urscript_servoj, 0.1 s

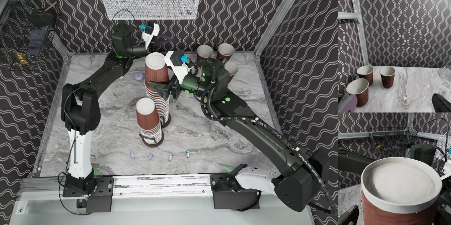R joints 35 76 63 7 -29 -3, 314 0 364, 46 88 -10, 89 -46 0, 90. L joints -21 130 110 22 68 -2, 493 -43 296, 5 -100 -1, -100 -5 3, 89. Camera -46 -25 830, 43 -1 -90, -2 -100 0
servoj([0.6069, 1.3292, 1.1064, 0.1196, -0.5053, -0.0572]) # right
rq_move(2) # right
servoj([-0.3683, 2.2720, 1.9114, 0.3901, 1.1844, -0.0398]) # left
rq_move(2) # left

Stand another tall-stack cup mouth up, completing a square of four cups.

servoj([0.6079, 1.3433, 1.1076, 0.1236, -0.5014, -0.0546]) # right
rq_move(0) # right
rq_move(0) # left
